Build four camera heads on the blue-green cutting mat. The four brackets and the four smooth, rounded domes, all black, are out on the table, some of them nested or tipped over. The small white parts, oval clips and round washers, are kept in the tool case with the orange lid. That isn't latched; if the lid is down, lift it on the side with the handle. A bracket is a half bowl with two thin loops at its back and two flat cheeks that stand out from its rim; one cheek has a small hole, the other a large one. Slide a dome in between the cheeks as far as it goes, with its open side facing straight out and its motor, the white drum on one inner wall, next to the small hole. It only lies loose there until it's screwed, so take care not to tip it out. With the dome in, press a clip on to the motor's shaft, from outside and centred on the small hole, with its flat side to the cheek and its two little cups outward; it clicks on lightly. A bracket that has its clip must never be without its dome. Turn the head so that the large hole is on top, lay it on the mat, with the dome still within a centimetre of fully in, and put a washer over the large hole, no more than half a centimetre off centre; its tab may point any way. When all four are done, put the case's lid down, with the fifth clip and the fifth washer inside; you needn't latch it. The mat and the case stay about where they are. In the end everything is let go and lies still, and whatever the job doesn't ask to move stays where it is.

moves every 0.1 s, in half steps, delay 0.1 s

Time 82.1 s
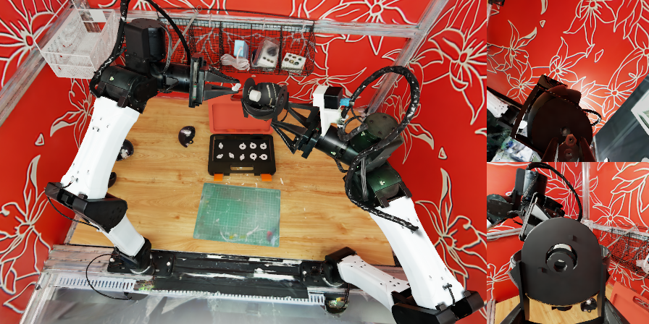C558 R517606345414490551550507586059 L496600357599515499513413547017

R503464484511498509490 L497466490512496493500
R503470486508500508490 L497466488512496493500
R503476488506500506490 L497466488512498493500
R504484492 L497468488512498495500
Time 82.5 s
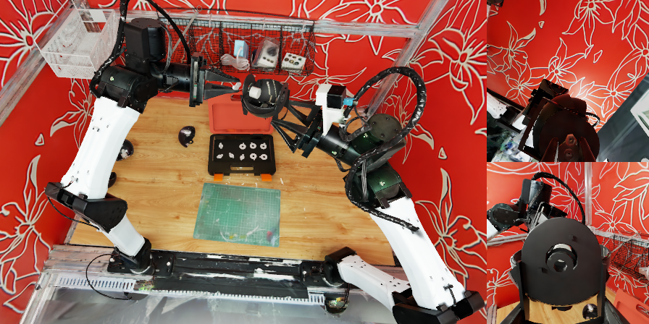C558 R517603343414485549549506587059 L496599357599514500513412547017

R504492498 L493472486510498495500
R502498502 L493476488508498496500
R502498502 L495486490
L498494494
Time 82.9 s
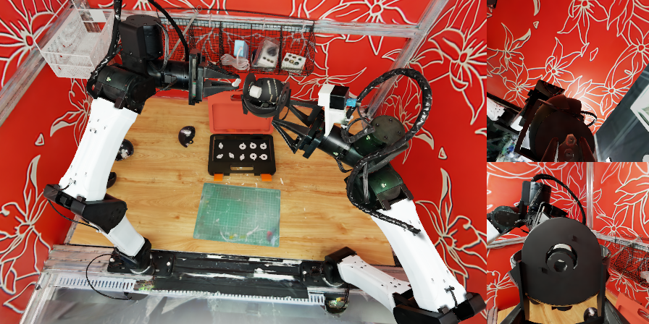C558 R517602342414484548548505587058 L496596356599512502510410543017

hold
L502506502
R502502504 L502506502
R500504504 L502506502
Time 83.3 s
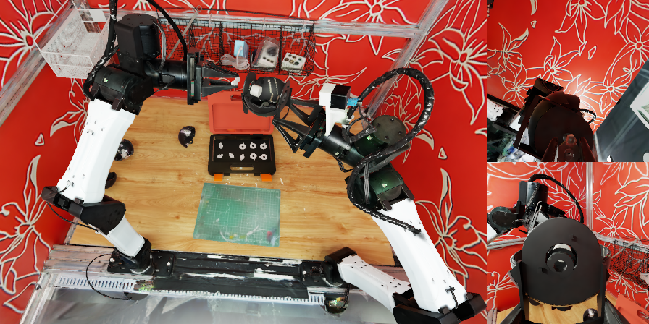C558 R517601342414483549549505587058 L496595355599511502509410542017

R500504504 L500506502
R500504504 L500506504
R500504502 L500504502
R500504502
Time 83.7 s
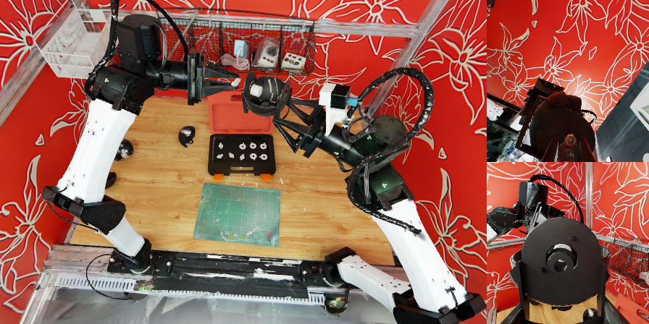C558 R517601342414484549549505587058 L496595355599512502510410543017

R500504502
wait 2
L504498504500496500500
L508496508500494500500
L518496499500494500500
L526494491
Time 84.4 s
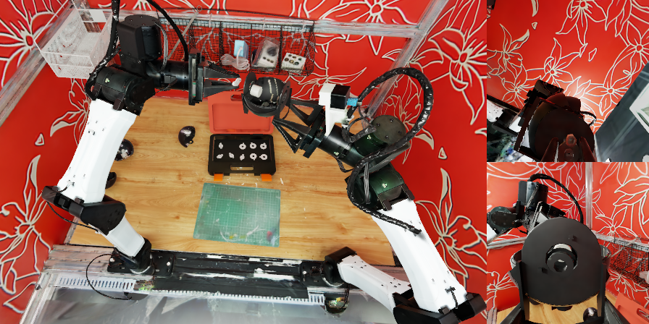C558 R517601342414484549549506587058 L496596356599512503510410543017

L525494487
L519494489
L512494493
L506492494
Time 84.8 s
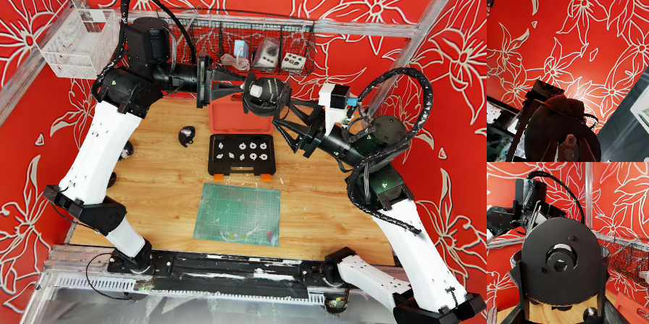C558 R517601342414484549549506587058 L500596354599512504510410544017

L504494494
L504498496
L504498498
hold
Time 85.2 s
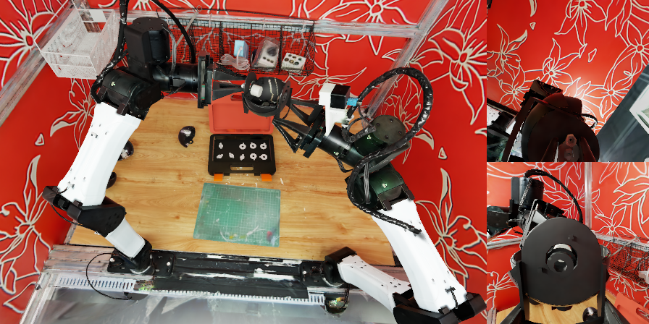C558 R518601342415484549549506587058 L501595354599512505509410543017

L504498498
L506498498
L506498496
L506498496
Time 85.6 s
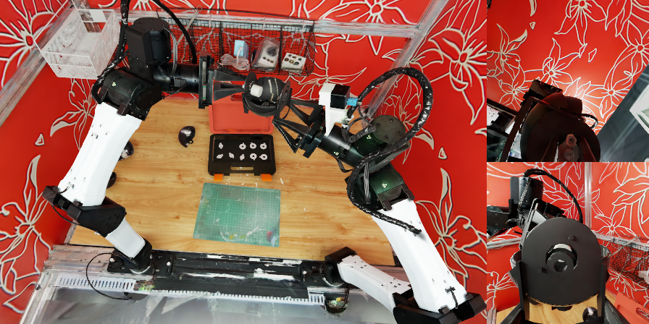C558 R518602342415484550549506587058 L501595353599512505509410543017

L506498496
L504496494
L502498496
L502496496
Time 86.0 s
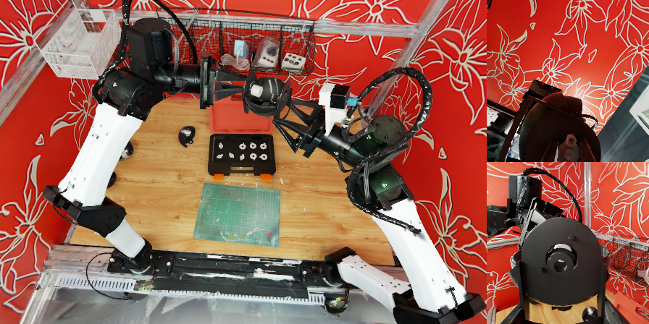C558 R518602343415484550550506587058 L502595353599512505509410543017

L502496496
L502496496
L502496496
L502496496
L502498496
L502498496
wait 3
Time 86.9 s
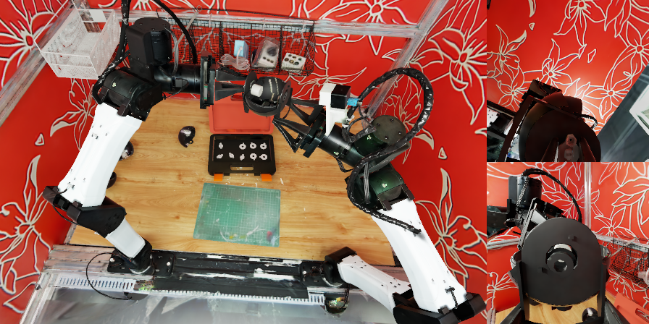C558 R518601342415484550549505587058 L502594353599512506508410543017

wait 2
L500502498500504498500
L500502498
L498502494500508498514
L495504490500510500512
R498504502 L478506501500508500508
